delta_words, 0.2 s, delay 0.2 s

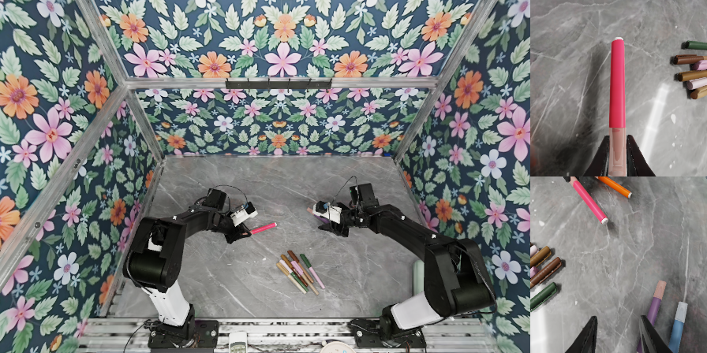R 199 795 442, -62 72 29, 26 -16 95, 42. L -73 850 430, 66 74 11, 39 -21 -90, 14. Camera 903, -1 77 64, 100 1 0

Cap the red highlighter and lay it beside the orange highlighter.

R right 32 up 12 near 12 tipnear 8 cw 12 tipleft 5 open 1 L left 20 up 1 away 30 tipaway 10 ccw 16 tipleft 1 close 14
